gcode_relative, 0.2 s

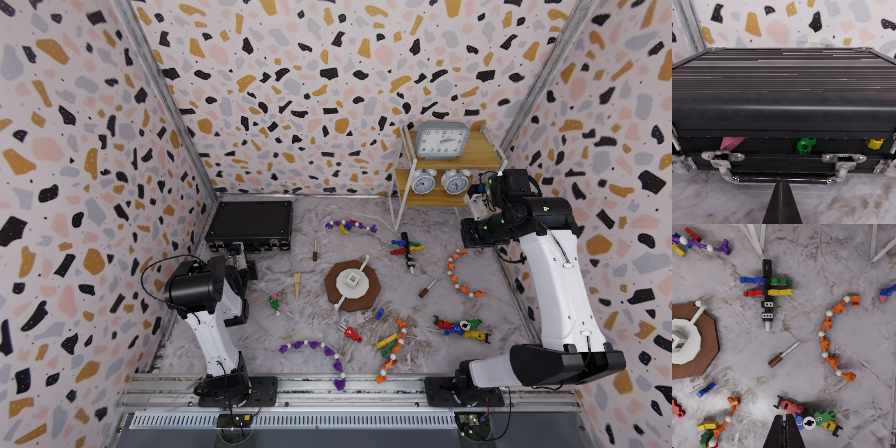R 293 -285 315, 44 5 -90, 8 -100 -2, 0. L 405 360 53, 97 8 -22, 8 -100 -1, 0. Camera -129 62 879, 64 -2 -77, 0 -100 2

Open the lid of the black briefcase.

T2 G91 G1 X10.8 Y0.1 Z-3.5 A0.2 B0.2 C-0.1 S0.0
